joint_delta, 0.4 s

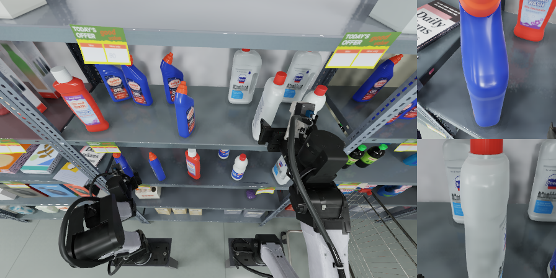R joints 1 51 79 -34 -1 0, 281 -225 548, 99 2 -10, 2 -100 0, 92. L joints 26 83 11 46 0 0, 306 378 140, 81 39 -44, 43 -90 -1, 91. Camera -70 -11 898, 63 -2 -78, 0 -100 2

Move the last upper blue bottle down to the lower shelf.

done
